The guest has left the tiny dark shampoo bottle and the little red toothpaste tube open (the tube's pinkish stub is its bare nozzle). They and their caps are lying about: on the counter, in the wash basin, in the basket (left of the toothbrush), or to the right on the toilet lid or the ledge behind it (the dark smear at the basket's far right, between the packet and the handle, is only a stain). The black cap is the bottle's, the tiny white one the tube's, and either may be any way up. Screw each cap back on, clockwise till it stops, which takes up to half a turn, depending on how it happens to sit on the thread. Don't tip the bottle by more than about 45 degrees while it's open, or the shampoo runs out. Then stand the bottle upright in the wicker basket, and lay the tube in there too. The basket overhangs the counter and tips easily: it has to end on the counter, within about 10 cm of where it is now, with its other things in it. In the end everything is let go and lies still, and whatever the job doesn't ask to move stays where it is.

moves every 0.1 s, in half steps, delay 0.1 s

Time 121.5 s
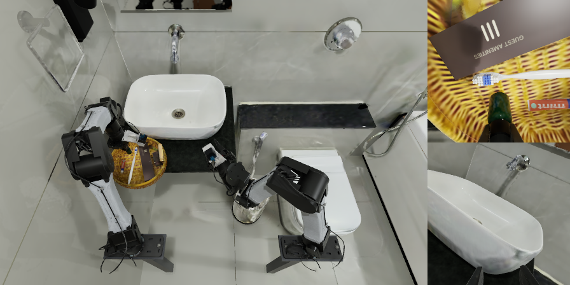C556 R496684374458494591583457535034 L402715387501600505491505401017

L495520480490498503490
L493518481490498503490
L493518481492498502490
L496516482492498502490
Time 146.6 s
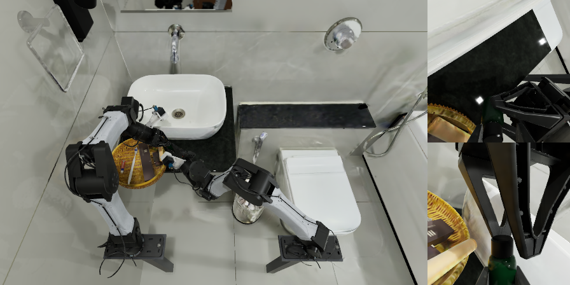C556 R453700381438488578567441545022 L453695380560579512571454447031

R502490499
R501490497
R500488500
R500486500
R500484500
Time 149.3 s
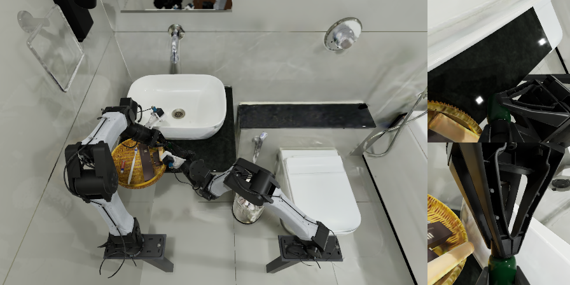C556 R454699381438487578568441544022 L452695379560579513571454447017

L498500501
hold
L498500501505508502490
L498502501511514504490
L498502501515520504490
L501502502518526505490
L500500500500500500490
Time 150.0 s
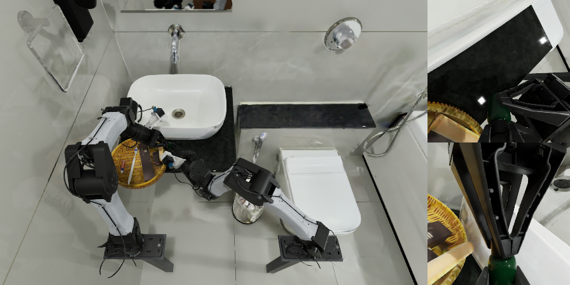C556 R454698381438487578567440543022 L451695379560579513569456443017

L500500500500500500490
hold
hold
R499502498498498501515
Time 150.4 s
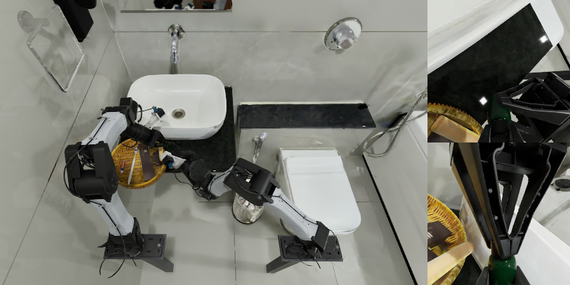C556 R454698381438487578568441544022 L451695379560579513569456443017

R499502498498498501515
R499502498500498500511
hold
hold
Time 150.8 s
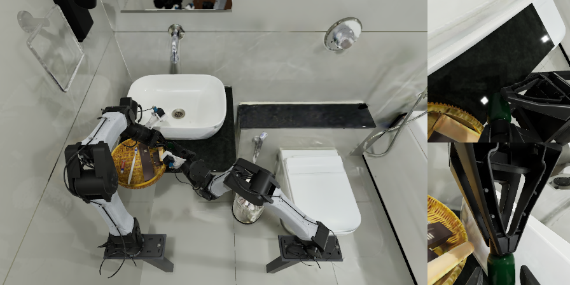C556 R454698381438487577568443545035 L451696380560579513570457443017

hold
R501502497
R503504496
R509504491
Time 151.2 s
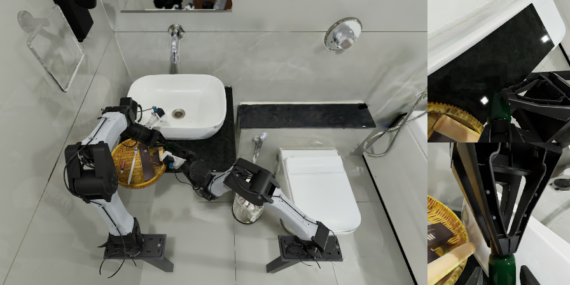C556 R454699381438487577568442545035 L451696380560579513570457443017

R513502485
R522496480 L498486496
R526484480 L493474495
R533466481 L480456496501506502490
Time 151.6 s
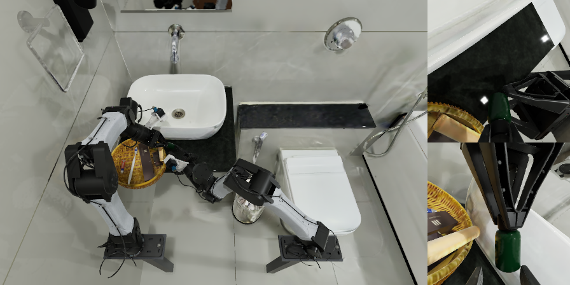C556 R458703378437491577566440546035 L451695379560579512569456443017

R538454481503502505500 L467440501504510507490
R542448481 L453454505505522515490
R544446485502502504500 L446484500503530525490
R543442488500502504500 L440522496496538533490
